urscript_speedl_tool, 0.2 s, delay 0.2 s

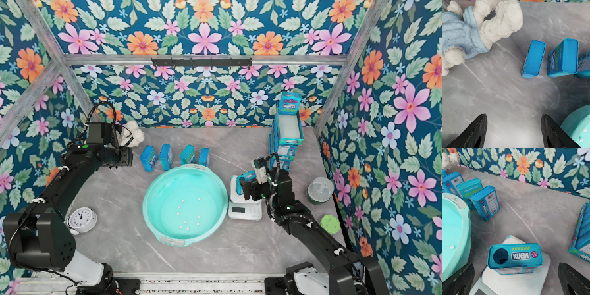R 117 741 453, -40 48 78, 89 1 45, 92. L -371 710 524, -1 82 57, 100 1 1, 59. Camera 905, 0 78 63, 100 0 0

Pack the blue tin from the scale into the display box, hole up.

speedl(in_tool([-0.009, -0.007, 0.018, 0.01, 0.02, 0.01]), a=5) # right
rq_move(0) # right
speedl(in_tool([0.000, 0.000, 0.000, 0.00, 0.00, 0.00]), a=5) # left
rq_move(93) # left
